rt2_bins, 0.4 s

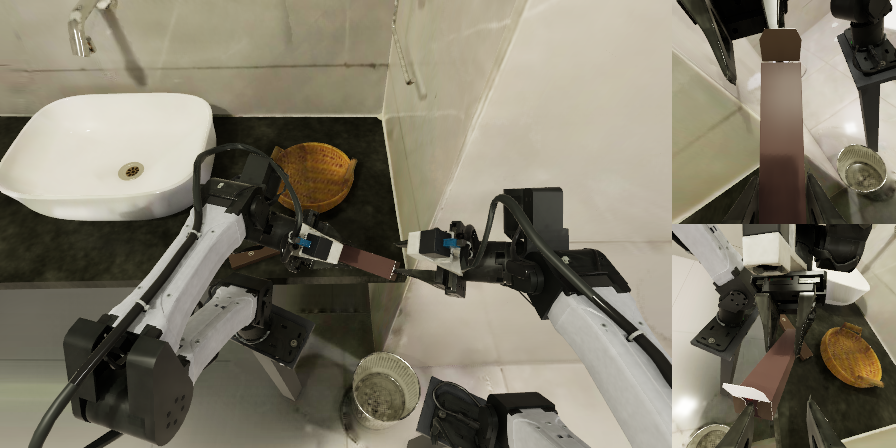R 143 4 212, -9 90 -42, 90 25 35, 36. L 135 97 169, 26 -88 -40, -88 -4 -48, 32. Camera -146 -15 705, 51 24 -83, 41 -91 0

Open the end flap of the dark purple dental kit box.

0 131 125 133 129 128 129 155 128 127 128 128 128 128 197
